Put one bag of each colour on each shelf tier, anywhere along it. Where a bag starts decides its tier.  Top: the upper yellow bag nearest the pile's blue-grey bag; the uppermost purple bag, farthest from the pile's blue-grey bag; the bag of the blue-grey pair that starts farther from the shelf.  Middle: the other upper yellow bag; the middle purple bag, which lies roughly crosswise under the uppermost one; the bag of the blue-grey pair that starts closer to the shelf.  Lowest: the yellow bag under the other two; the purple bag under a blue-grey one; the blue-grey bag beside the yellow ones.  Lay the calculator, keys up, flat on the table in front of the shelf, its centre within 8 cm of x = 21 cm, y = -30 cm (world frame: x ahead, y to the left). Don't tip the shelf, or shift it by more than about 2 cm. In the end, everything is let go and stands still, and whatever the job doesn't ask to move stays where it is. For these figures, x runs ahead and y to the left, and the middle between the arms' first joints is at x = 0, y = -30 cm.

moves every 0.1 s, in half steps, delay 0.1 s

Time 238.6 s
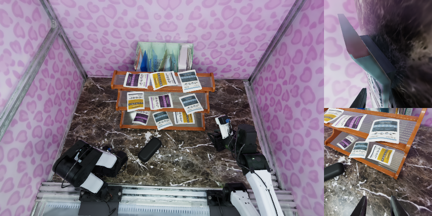C558 R556695338455558568587514547035 L399740311413543524540590484032

L508516523507504489500
L512516519507504491500
L512516517507502489500
L512516517509500489500
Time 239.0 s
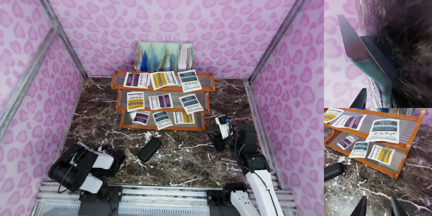C558 R556695338455558568587514547035 L398740312413542524539590483032

L512516515509500489500
L512514515509500489500
L512514515509498489500
L512516515509498489500
L512516515509498489469
